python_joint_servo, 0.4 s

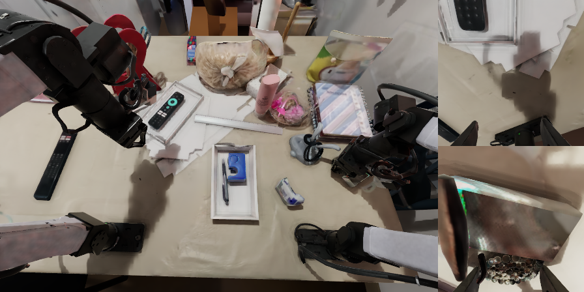R joints -15 87 45 -47 -1 118, 226 -366 16, 2 3 -100, -72 69 0, 56. L joints -21 86 78 -83 0 10, 232 222 159, -1 1 -100, -51 -86 0, 60. Camera 52 -3 550, 38 2 -92, 3 -100 -1
right.servo_j([-0.266, 1.519, 0.783, -0.828, -0.026, 2.067])
right.gripper.move(0.056)
left.servo_j([-0.362, 1.503, 1.359, -1.449, 0.006, 0.180])
left.gripper.move(0.060)

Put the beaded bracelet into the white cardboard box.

right.servo_j([-0.261, 1.485, 0.782, -0.847, -0.047, 2.079])
right.gripper.move(0.051)
